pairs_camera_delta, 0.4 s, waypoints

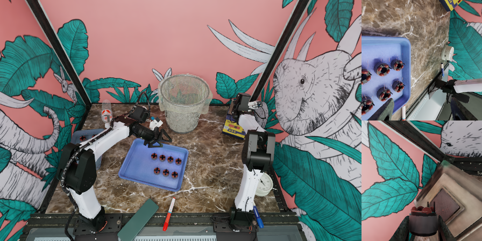R 370 -95 1041, 36 -31 88, 28 94 21, 34. L -78 111 844, 76 44 47, 64 -42 -64, 70. Camera 900, 4 -63 -77

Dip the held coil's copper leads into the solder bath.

R: position x=-31 y=+16 z=-77 rotation rx=+7.8 ry=-2.3 rz=-16.1 grip=-13 | L: rotation rx=+0.0 ry=-0.1 rz=+0.0 grip=-1
